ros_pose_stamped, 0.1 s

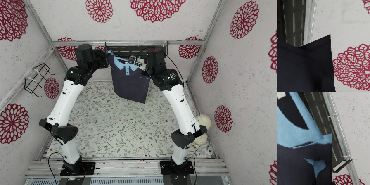R 425 -118 488, 94 16 -31, 35 -33 88, 12. L 491 107 503, 95 -30 -12, 18 19 96, 11. Camera -130 -67 875, 65 -1 -76, -1 -100 0
right_pose: {position: {x: 0.4251, y: -0.1177, z: 0.4877}, orientation: {x: 0.632, y: 0.506, z: 0.514, w: 0.284}}
right_gripper: {position: 0.0120}
left_pose: {position: {x: 0.4915, y: 0.1072, z: 0.5034}, orientation: {x: 0.547, y: 0.512, z: 0.327, w: 0.577}}
left_gripper: {position: 0.0112}

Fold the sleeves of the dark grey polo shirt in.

right_pose: {position: {x: 0.4229, y: -0.1173, z: 0.4873}, orientation: {x: 0.631, y: 0.508, z: 0.516, w: 0.280}}
right_gripper: {position: 0.0000}
left_pose: {position: {x: 0.4986, y: 0.1036, z: 0.4873}, orientation: {x: 0.557, y: 0.519, z: 0.320, w: 0.564}}
left_gripper: {position: 0.0000}
